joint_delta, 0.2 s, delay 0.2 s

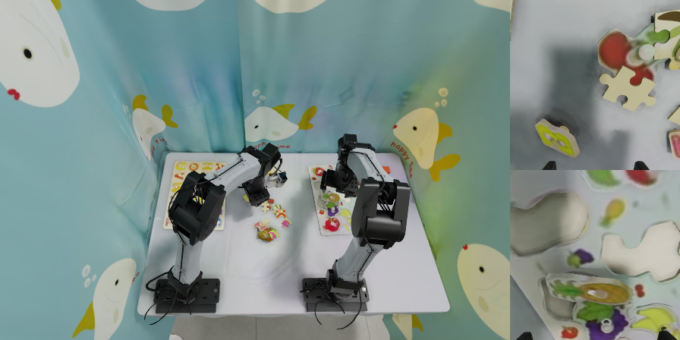R joints -7 103 72 -60 0 9, 316 -270 68, -2 0 -100, -28 -96 1, 76. L joints -35 114 85 -62 -1 31, 299 20 59, -1 3 -100, -92 -39 0, 50. Camera -115 18 930, 52 0 -85, -1 -100 0

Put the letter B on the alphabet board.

R500500500500500500499 L519476488510517274501
